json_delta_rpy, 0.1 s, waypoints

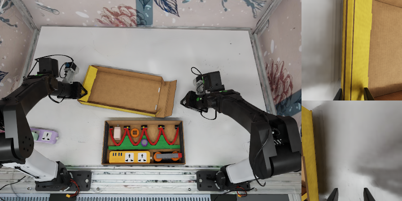R 314 -175 33, 26 44 -86, -10 -87 -48, 33. L 356 273 41, 30 -36 -88, -12 -93 35, 27. Camera -12 -4 847, 38 -2 -92, 0 -100 2

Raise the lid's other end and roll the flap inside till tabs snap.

{"right": {"position": {"x": 31.0, "y": -4.7, "z": 9.4}, "rotation": {"roll": -0.1, "pitch": -6.8, "yaw": -3.4}}, "left": {"position": {"x": 0.0, "y": -0.2, "z": -0.1}, "rotation": {"roll": -0.2, "pitch": -0.1, "yaw": 0.1}}}
